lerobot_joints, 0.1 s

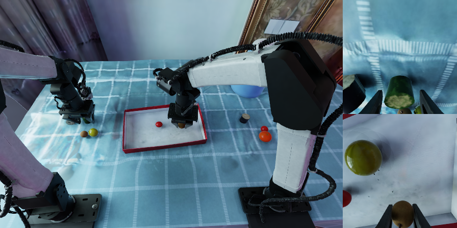R joints 44 116 82 -57 0 54, 264 -51 35, -1 0 -100, -17 -98 0, 28. L joints 5 106 66 -52 0 5, 307 334 21, -5 -1 -100, 0 -100 1, 52. Camera -73 9 551, 61 -3 -80, -4 -100 1
{"right_j1.pos": 44.2, "right_j2.pos": 115.6, "right_j3.pos": 82.0, "right_j4.pos": -56.9, "right_j5.pos": -0.5, "right_j6.pos": 54.3, "right_grip.pos": 30, "left_j1.pos": 4.5, "left_j2.pos": 106.4, "left_j3.pos": 65.5, "left_j4.pos": -51.8, "left_j5.pos": 0.0, "left_j6.pos": 4.6, "left_grip.pos": 56}

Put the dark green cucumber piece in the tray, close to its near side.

{"right_j1.pos": 44.3, "right_j2.pos": 117.5, "right_j3.pos": 81.7, "right_j4.pos": -55.4, "right_j5.pos": -0.4, "right_j6.pos": 54.3, "right_grip.pos": 26, "left_j1.pos": 4.6, "left_j2.pos": 106.9, "left_j3.pos": 66.0, "left_j4.pos": -49.3, "left_j5.pos": 0.3, "left_j6.pos": 4.6, "left_grip.pos": 55}
